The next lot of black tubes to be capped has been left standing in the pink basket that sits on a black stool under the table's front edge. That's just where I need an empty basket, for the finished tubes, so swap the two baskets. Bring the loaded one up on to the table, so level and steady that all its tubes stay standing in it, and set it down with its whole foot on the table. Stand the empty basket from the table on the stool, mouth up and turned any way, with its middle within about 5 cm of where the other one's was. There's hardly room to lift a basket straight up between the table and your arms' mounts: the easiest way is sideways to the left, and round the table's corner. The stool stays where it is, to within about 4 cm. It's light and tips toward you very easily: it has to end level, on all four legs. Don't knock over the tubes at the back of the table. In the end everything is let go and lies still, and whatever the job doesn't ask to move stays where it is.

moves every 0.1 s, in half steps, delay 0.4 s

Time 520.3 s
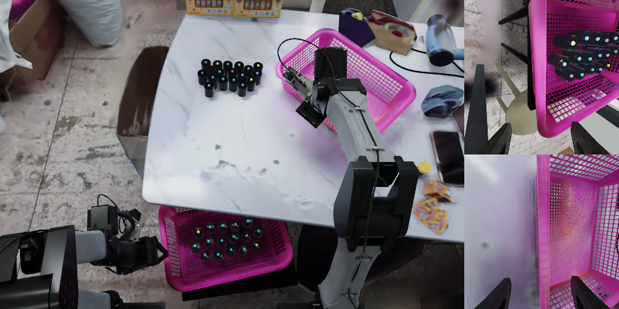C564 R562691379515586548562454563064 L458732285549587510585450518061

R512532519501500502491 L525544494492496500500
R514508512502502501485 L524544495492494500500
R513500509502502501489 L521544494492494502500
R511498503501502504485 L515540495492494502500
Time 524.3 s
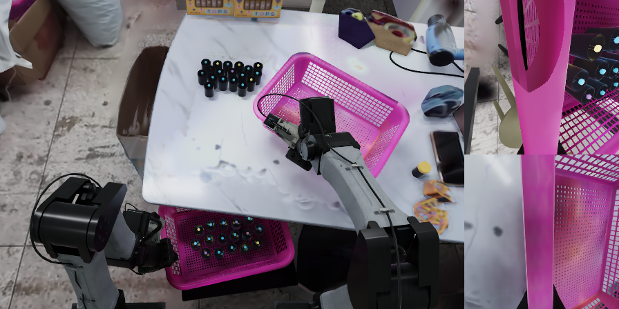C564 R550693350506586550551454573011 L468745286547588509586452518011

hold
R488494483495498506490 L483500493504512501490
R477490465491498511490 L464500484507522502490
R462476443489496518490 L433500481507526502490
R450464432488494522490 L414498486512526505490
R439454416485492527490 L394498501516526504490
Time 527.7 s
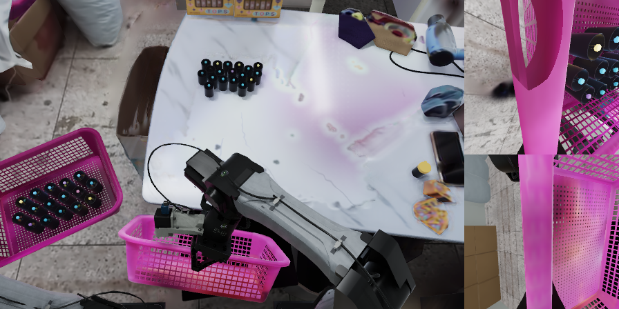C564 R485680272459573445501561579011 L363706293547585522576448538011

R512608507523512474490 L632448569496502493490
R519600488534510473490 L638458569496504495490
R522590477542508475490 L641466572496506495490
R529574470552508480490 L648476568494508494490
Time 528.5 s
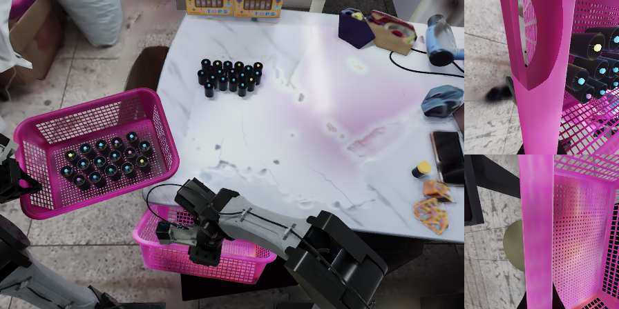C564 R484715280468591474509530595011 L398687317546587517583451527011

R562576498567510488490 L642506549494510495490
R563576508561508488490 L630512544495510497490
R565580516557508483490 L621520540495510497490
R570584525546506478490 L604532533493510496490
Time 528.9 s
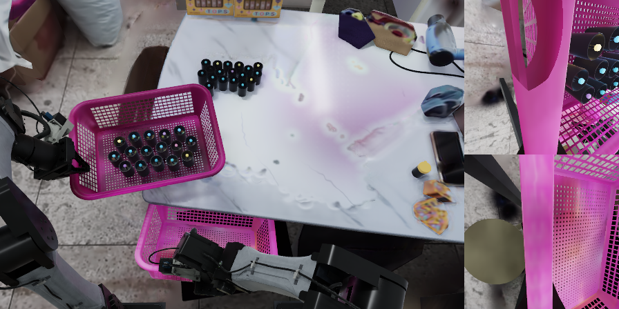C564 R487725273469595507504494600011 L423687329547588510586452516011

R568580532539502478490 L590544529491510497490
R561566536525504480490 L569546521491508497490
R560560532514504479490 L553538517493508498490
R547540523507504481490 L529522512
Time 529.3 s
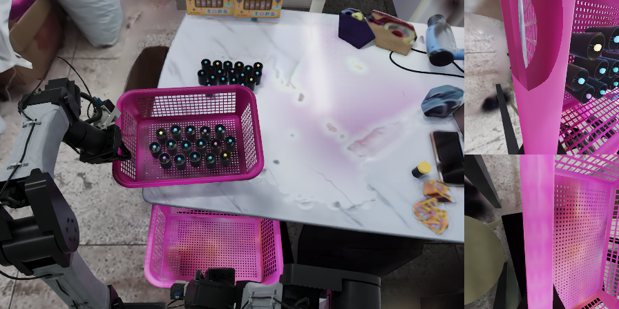C564 R492736272467588534502464593011 L445689337547588506588452504011

R536526516504504484490 L515512508
R528514510505502488490 L505504511
R526514509503502489490 L505500511
R526514509503504489490 L505500509
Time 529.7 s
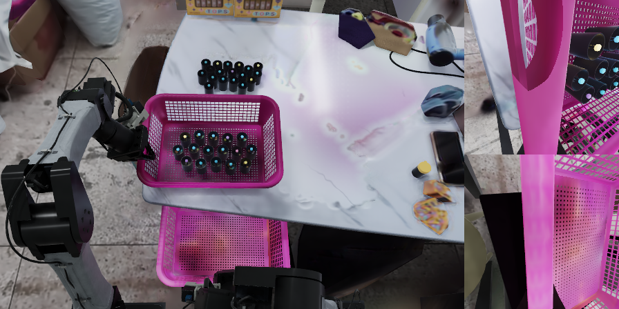C564 R497745275471585544500454589011 L456696340548588500588452499011

R525514507503504489490 L505500509
R521510506503502491490 L505500509
R512506505503502495490 L504498507
R507504504 L504496505
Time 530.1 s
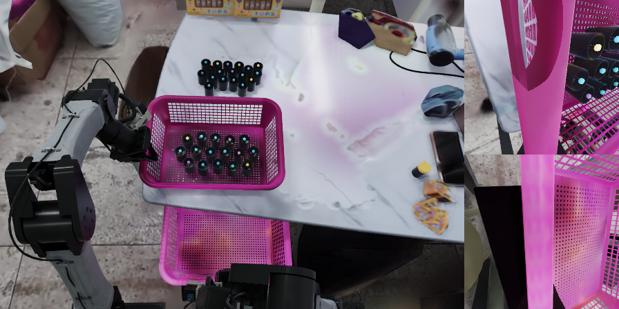C564 R499746276473585544500454589011 L456697340548588499588452499011

R504502501 L503498503
hold
hold
hold
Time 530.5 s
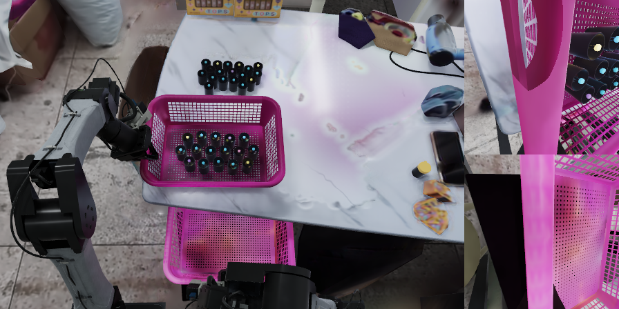C564 R501748277476586546499453588011 L457697341548588499588452500011

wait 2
R500508500 L499510498
R500514500 L499522498
R500518500 L499528498
R500516500 L499532490
R496510501 L499532484494500500490
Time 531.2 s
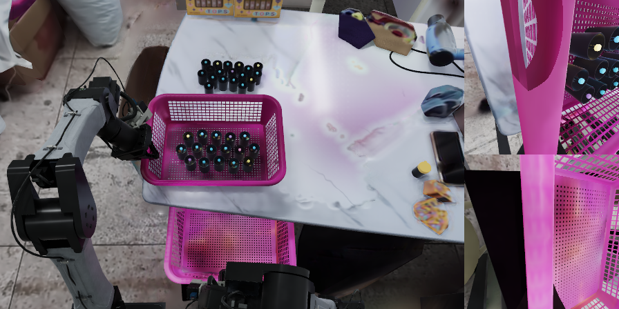C564 R501748277477586546499452588011 L457697341549587499587451500011

R494506500 L501528483494500500490
R492504500 L499522484
R492502500 L499518484
R490500501499500502514 L499516484496500501514
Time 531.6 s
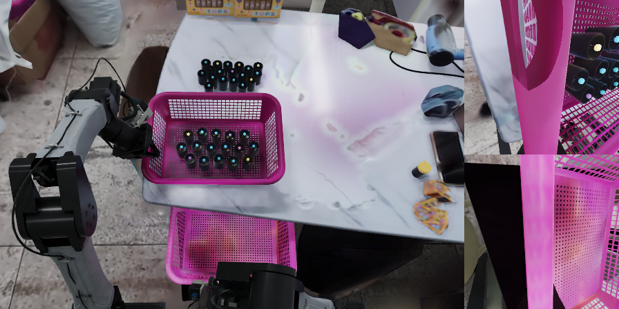C564 R502750277477586546498452588011 L457699343549587501587451499011

R490500501499500502508 L502516485496500501508
R490498501499500502533 L499514484494500502533
R489498497497500503526 L489514485494500508525
R493484490497500503528 L478498488495500510528
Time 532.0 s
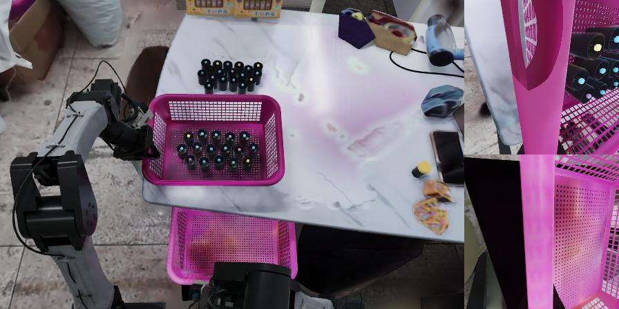C564 R503751277478586546498452588012 L457700343549587501587451499012

R496470480497500503515 L470482490497500509515
R496444472498500507508 L455456495499500511507
R502428464497500509500 L445432506507502510500
R504416472497502511500 L433416512516500512500
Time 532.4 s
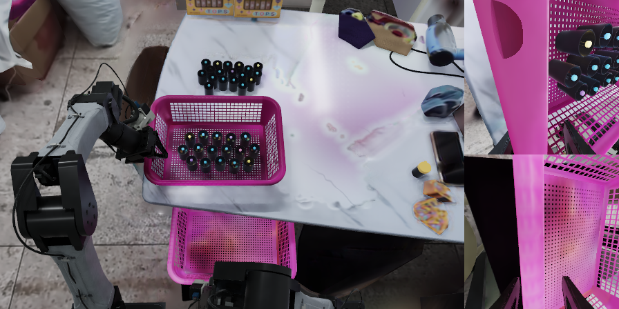C564 R504751277479586547498452588049 L459701342552585500585448499049

R499410484498504513500 L429408507522500512500
R494414495497504511500 L434408501526502511500
R492420502497502511500 L439412500529502512500
R483434505497500511500 L449430499524504511500
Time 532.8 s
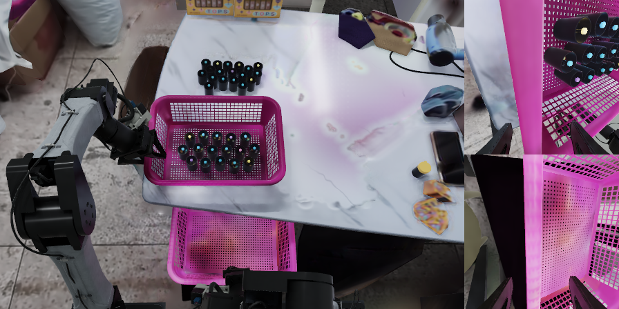C564 R506742274481586547495452587060 L456695340553585496585447502060

R473444506498500513500 L460444498520504511500
R473464502497498509500 L468464499514502510500
R479480498496498507500 L475476499509502510500
R480488496495498506500 L477480499507500510500
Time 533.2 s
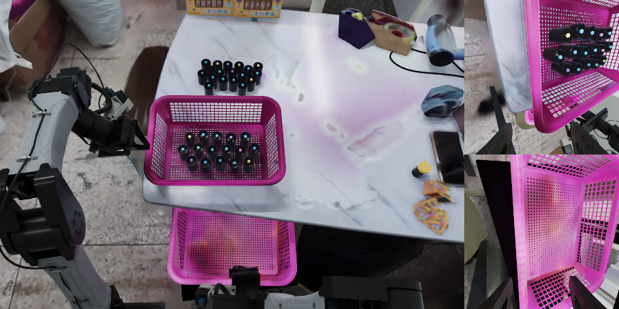C564 R509730274481586547497451587060 L449683339553585505585447498060

R482490495495498506500 L477482501507500510500
R482490495495498506500 L477482501507500510500
R482490495495498506500 L477482501507500510500
R484490495495498506500 L479484500505500509500
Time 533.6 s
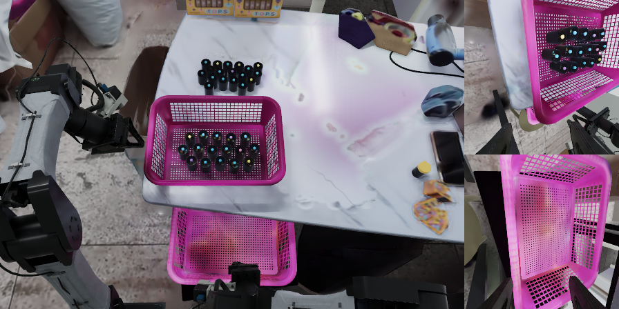C564 R508725275479585548498451587060 L447679339553585507585448495060

R488494493495498504500 L483492499502500508500
R494498495 L489500499500500506500
R497502497 L493504498
L498504499
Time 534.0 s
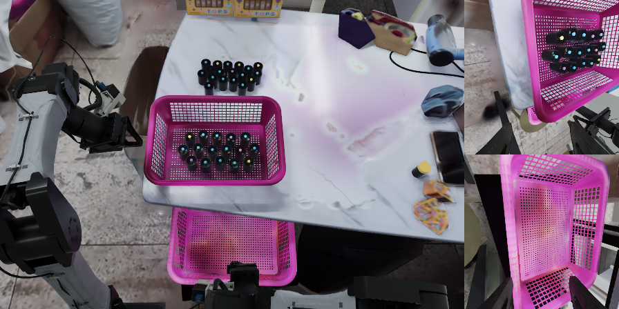C564 R506724275478585548499451587060 L446678339552585509586449493060

hold
hold
hold
hold
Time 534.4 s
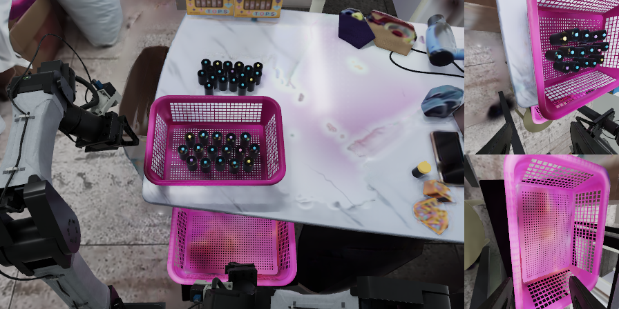C564 R505724274477586546499453588060 L444677339549586510587451493060

hold
hold
hold
hold
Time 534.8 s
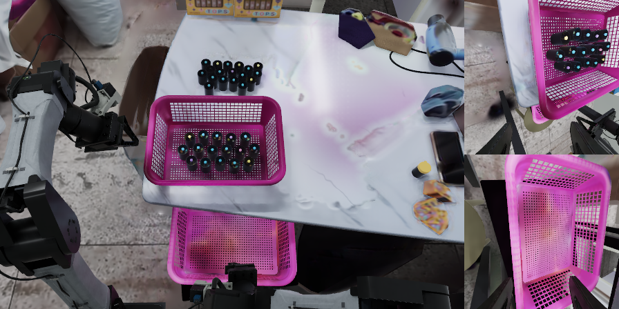C564 R505724274477586546498453588060 L444677339549587510587452493060

hold
hold
hold
hold
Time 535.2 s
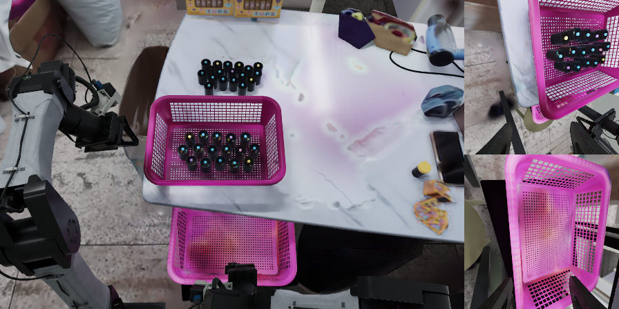C564 R505724274477586546498453588060 L444677339549587510587452493060

hold
hold
hold
hold
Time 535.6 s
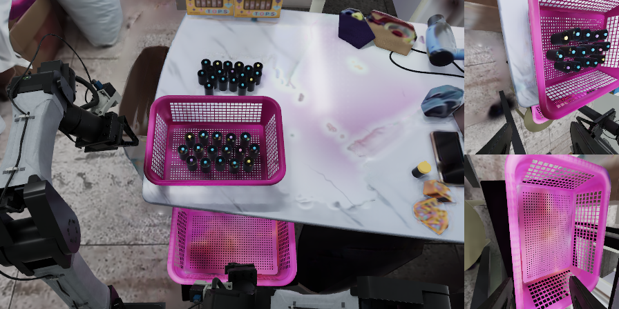C564 R505724274477586546498453588060 L444677339549587510587452493060

done
